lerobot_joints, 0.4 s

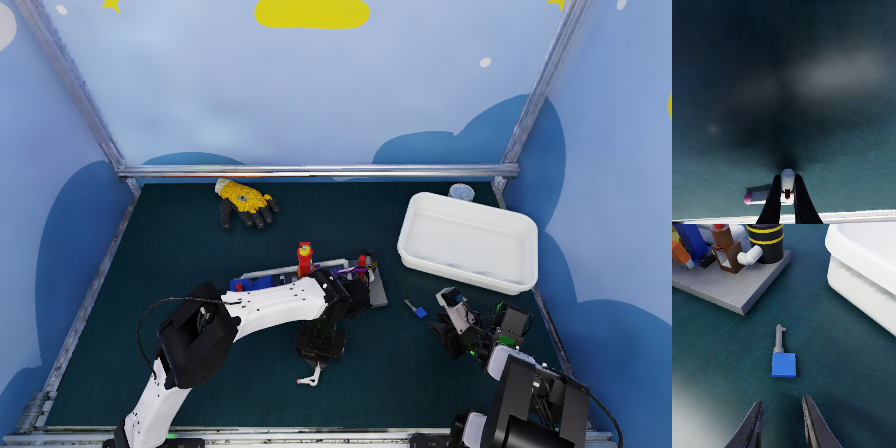R joints -26 75 17 1 -47 -47, 270 -301 38, 66 49 -56, 59 -81 -2, 27. L joints -57 126 96 -70 10 -41, 179 -23 20, -24 7 -97, -25 -97 -1, 10. Camera -125 -58 883, 64 -1 -77, -1 -100 0
{"right_j1.pos": -25.7, "right_j2.pos": 75.1, "right_j3.pos": 17.1, "right_j4.pos": 1.5, "right_j5.pos": -46.9, "right_j6.pos": -47.1, "right_grip.pos": 28, "left_j1.pos": -56.8, "left_j2.pos": 126.4, "left_j3.pos": 96.1, "left_j4.pos": -70.5, "left_j5.pos": 10.2, "left_j6.pos": -41.5, "left_grip.pos": 10}

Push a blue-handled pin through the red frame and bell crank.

{"right_j1.pos": -25.7, "right_j2.pos": 75.1, "right_j3.pos": 17.1, "right_j4.pos": 1.5, "right_j5.pos": -46.9, "right_j6.pos": -47.1, "right_grip.pos": 30, "left_j1.pos": -56.9, "left_j2.pos": 126.7, "left_j3.pos": 96.5, "left_j4.pos": -70.6, "left_j5.pos": 9.9, "left_j6.pos": -41.6, "left_grip.pos": 0}
